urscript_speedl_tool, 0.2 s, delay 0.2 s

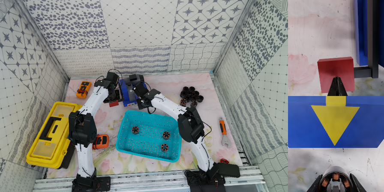R -6 910 550, -8 90 43, 96 -4 28, 43. L -211 881 563, -7 95 29, 98 2 19, 2. Camera 995, -1 83 56, 100 1 0

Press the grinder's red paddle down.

speedl(in_tool([0.022, 0.001, 0.016, -0.02, 0.09, 0.00]), a=5) # right
rq_move(167) # right
speedl(in_tool([0.000, 0.000, 0.000, 0.00, 0.00, 0.00]), a=5) # left
rq_move(250) # left
